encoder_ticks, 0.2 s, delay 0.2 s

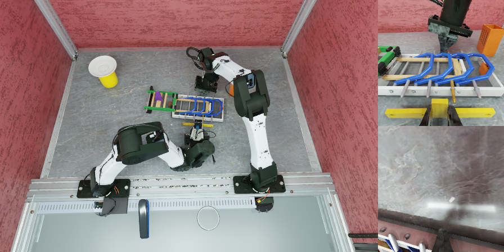R joints 21 133 108 -57 -13 30, 433 -97 23, 3 25 -97, -13 -96 -25, 0. L joints -76 126 53 45 -67 -27, 253 -73 50, 97 -12 -20, -12 -99 1, 17. Camera -195 -17 917, 46 -2 -89, -3 -100 0
2290,3561,3272,1403,1900,2386,0,1184,3483,2650,2563,1290,1744,17

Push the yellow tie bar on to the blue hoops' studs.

2290,3549,3269,1398,1898,2385,0,1189,3486,2652,2571,1297,1754,0
